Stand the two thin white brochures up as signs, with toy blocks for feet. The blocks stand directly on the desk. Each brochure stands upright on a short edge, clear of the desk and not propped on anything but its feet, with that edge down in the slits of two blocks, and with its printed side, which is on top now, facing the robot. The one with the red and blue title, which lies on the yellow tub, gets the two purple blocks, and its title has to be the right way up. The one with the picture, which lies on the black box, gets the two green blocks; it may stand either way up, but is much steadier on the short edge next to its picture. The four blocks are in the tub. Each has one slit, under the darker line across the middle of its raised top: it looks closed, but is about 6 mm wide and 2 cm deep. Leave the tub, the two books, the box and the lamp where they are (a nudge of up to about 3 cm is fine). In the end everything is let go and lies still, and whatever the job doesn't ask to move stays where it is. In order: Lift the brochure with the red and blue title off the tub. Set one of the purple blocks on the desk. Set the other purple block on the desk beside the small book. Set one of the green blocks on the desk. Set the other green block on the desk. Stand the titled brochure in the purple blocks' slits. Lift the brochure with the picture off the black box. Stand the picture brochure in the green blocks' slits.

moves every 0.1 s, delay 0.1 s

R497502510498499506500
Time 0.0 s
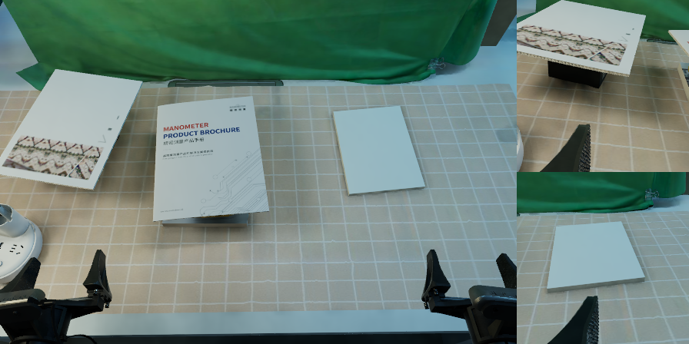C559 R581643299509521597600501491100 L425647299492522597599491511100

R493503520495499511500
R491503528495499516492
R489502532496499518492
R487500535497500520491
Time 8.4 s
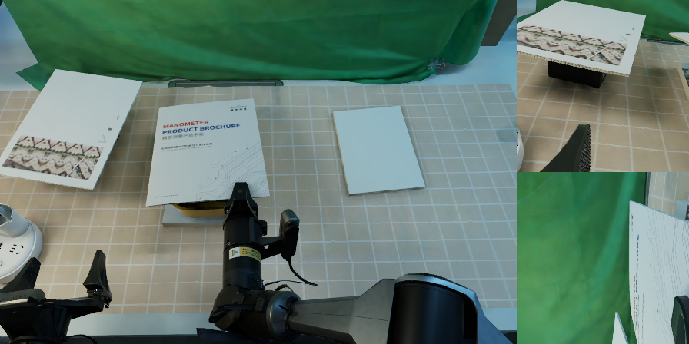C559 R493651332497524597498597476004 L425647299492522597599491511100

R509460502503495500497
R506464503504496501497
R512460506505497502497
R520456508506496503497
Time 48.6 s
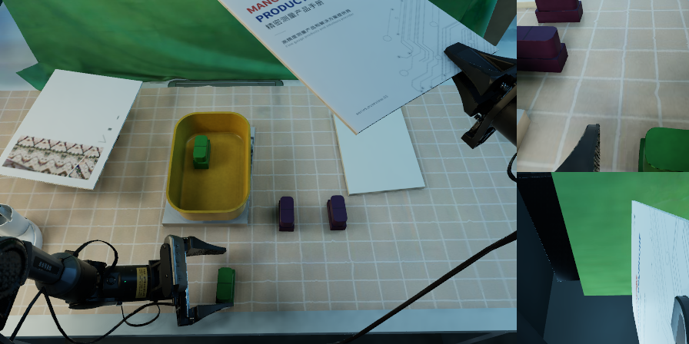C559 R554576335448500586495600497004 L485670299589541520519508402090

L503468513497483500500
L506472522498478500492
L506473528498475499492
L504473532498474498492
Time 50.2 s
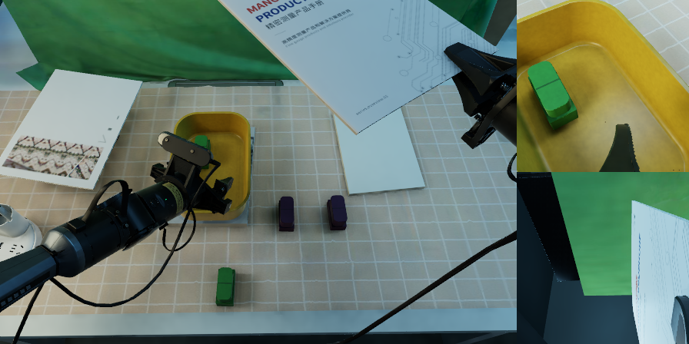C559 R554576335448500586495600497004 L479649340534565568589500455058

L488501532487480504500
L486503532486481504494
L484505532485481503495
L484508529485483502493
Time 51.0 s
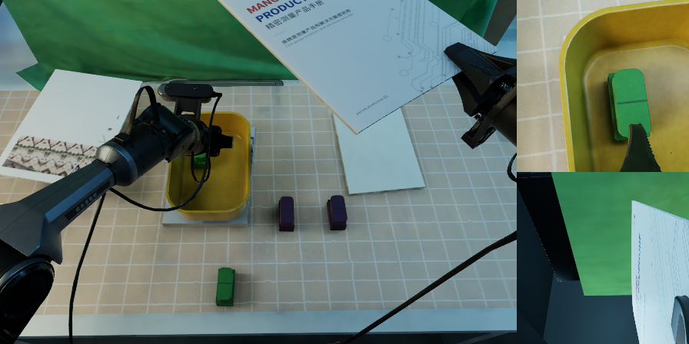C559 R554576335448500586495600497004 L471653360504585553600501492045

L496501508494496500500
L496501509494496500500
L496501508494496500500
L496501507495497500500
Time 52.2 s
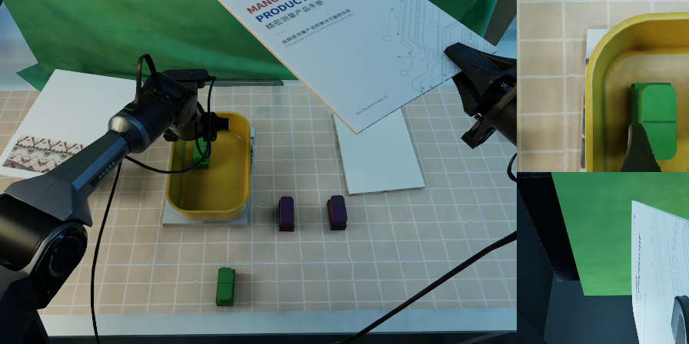C559 R554576335448500586495600497004 L468655366498591541600502502045

L502498500
hold
hold
hold
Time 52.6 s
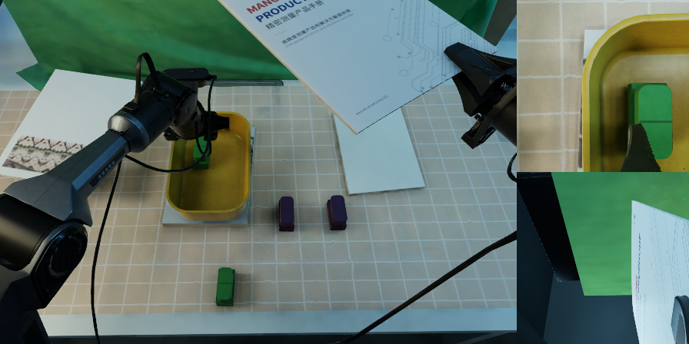C559 R554576335448500586495600497004 L469655366499591541600501502045

L500513504
L500523507501501501500
L501529509
L501523506
L499520505
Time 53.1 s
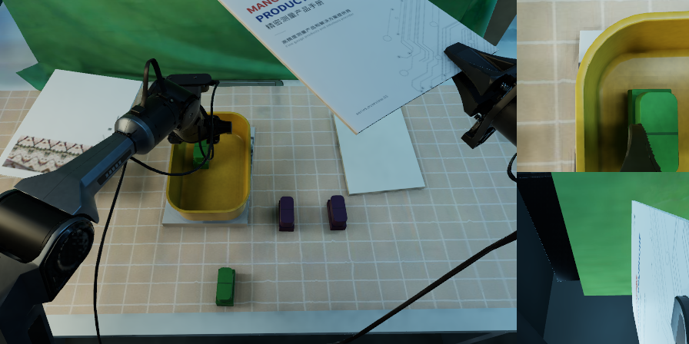C559 R554576335448500586495600497004 L469661368499591541600501501045

L498518504
L498518504
L499518503
L499515502
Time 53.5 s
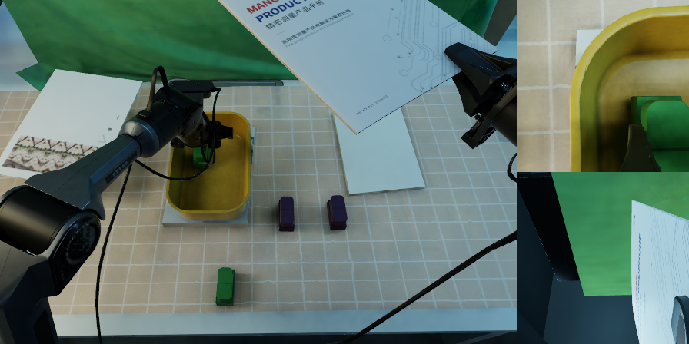C559 R554576335448500586495600497004 L469666369499591541600501500045

L499513502
L498512502
L498512502
L498512501
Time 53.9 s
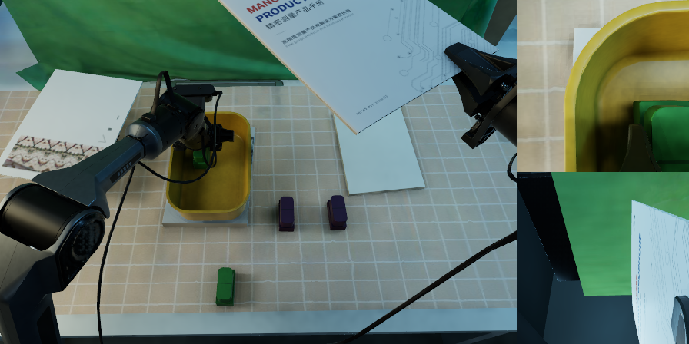C559 R554576335448500586495600497004 L469668370499591541600501500045

L498509501500500500490
L498507500500500500490
L498505500500500500495
L499504499
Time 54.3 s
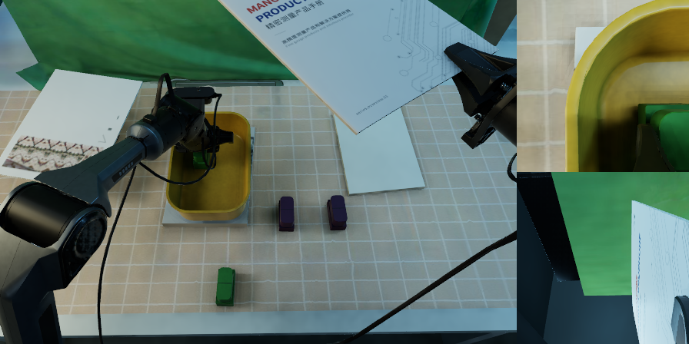C559 R554576335448500586495600497004 L469670371499591541600501501035

L500504499
L500504499
L500503499500500500477
L500502499500500500477
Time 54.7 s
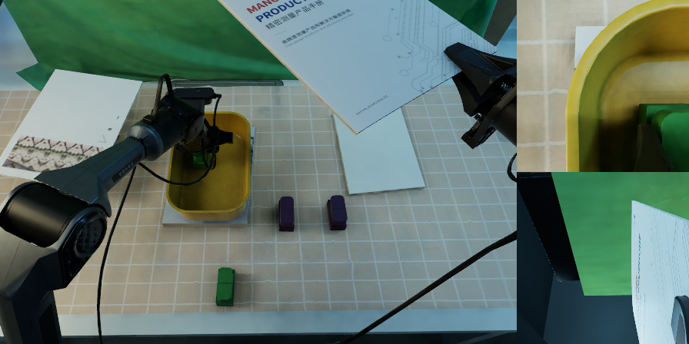C559 R554576335448500586495600497004 L469671371499591541600501501030

L500501500500500500489
L499502499500500500489
L499501499500500500489
hold
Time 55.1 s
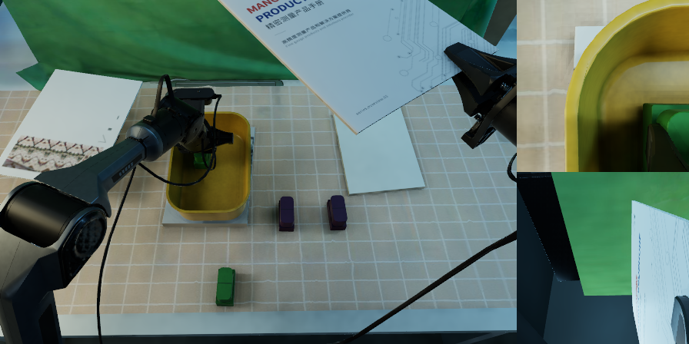C559 R554576335448500586495600497004 L469671371499591541600501500024

hold
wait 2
L500477501
L499453504500499501490
L499432500
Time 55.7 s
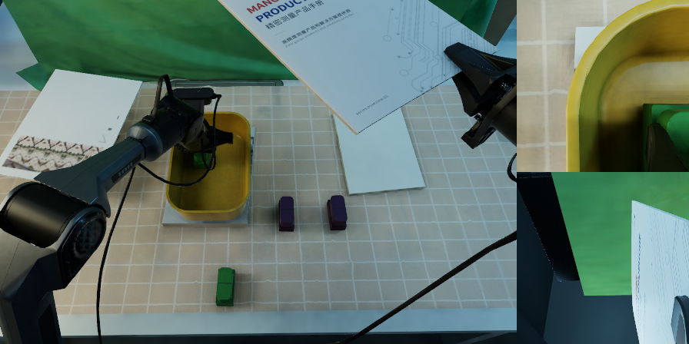C559 R554576335448500586495600497004 L469670371499591541600501501024

L500419495
L500432482
L500450469
L502464462500502499490
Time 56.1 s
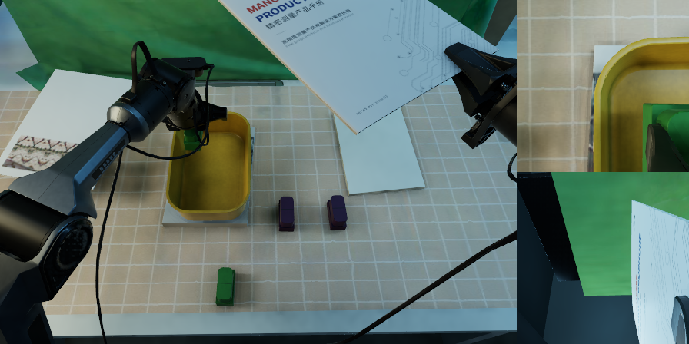C559 R554576335448500586495600497004 L467652370496591541600503503024

L503477471
L502484469
L500488463
L500489456
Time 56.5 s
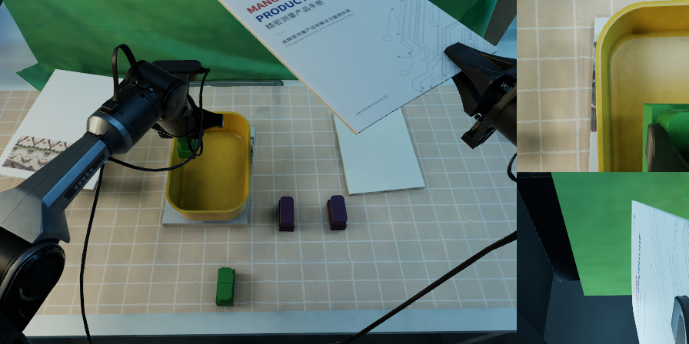C559 R554576335448500586495600497004 L466644358497592539600503501024

L501488469
L501488470503500499490
L500489466503500499490
L499490460
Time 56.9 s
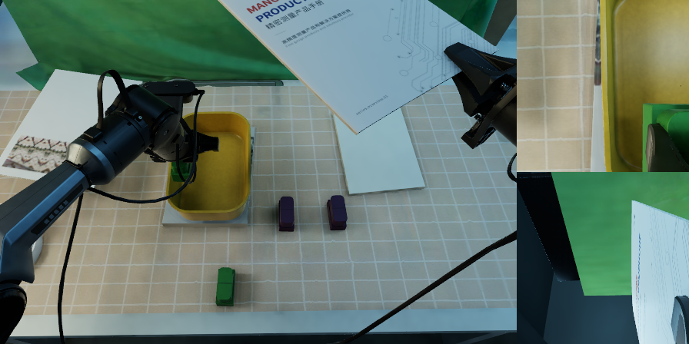C559 R554576335448500586495600497004 L465643345497592538600503501024

L500490470503500498490
L499492470503500498490
L499495467503501498490
L498496461
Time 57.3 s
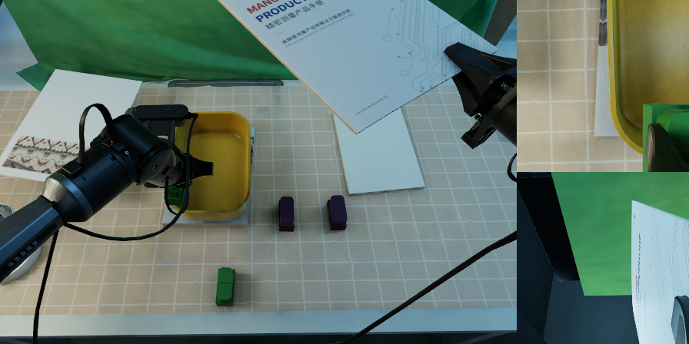C559 R554576335448500586495600497004 L464643335496592539600503502024

L499495471
L498500472
L497506469
L496510464
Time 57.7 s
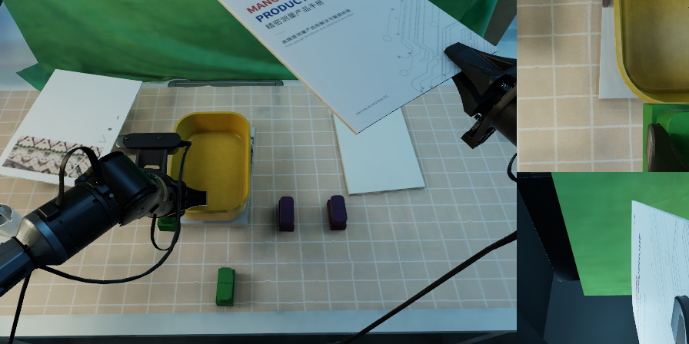C559 R554576335448500586495600497004 L462645321497592539600503501024

L498506474
L498511478
L497518479502501498490
L496525476
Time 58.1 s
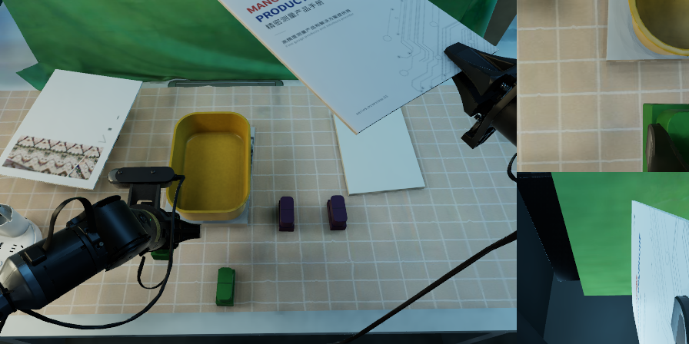C559 R554576335448500586495600497004 L460651311496592539600503501024

L498517483
L499519486503500498490
L499523487503500498490
L498526486502501498490
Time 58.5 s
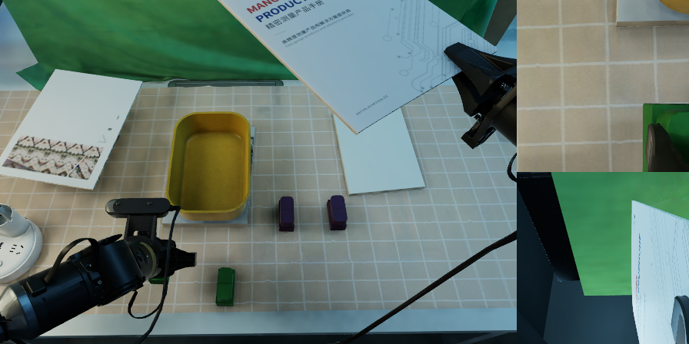C559 R554576335448500586495600497004 L457660304496592539600504501024

L500520489502501498490
L502516495502501498490
L504514499502501498490
L504514500
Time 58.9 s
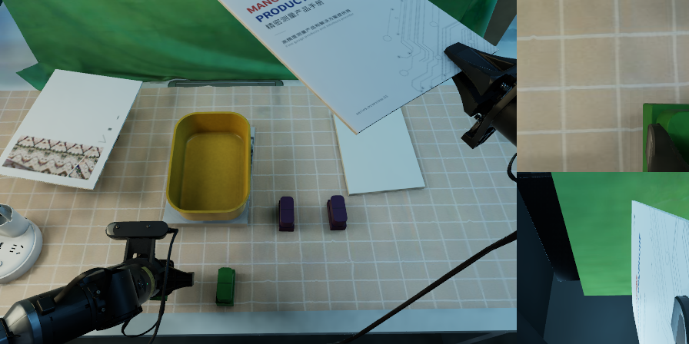C559 R554576335448500586495600497004 L456669300497592540600503501024

L504513500
L504510500
L504508501
L504507501
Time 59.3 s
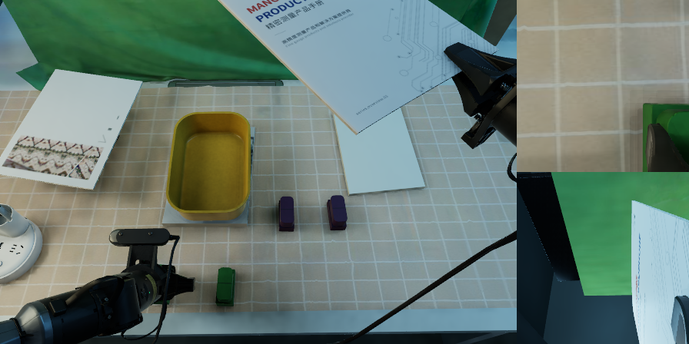C559 R554576335448500586495600497004 L456673299497592540600503501024

L503506501
L503506500
L503505500
L504502501
